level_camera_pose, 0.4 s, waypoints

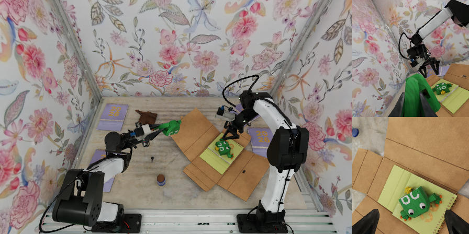R 254 734 512, -52 85 -7, 29 25 92, 86. L -54 584 429, 93 -20 31, 37 45 -81, 17. Camera 878, 1 77 64, 100 -1 0
R563684378448585493529525592086 L487646357593480531537545419017

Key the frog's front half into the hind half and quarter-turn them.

R576689378462593497498503600087 L487646357593480531537545419000
